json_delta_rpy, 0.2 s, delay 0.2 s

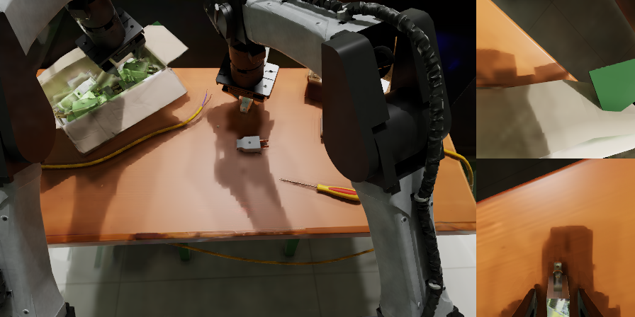R 452 -42 21, 18 -5 -98, -36 -93 -1, 39. L 503 196 70, 21 -2 -98, 67 -72 15, 50. Camera 28 3 564, 46 -3 -89, -4 -100 1

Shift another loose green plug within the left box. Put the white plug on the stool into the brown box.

{}
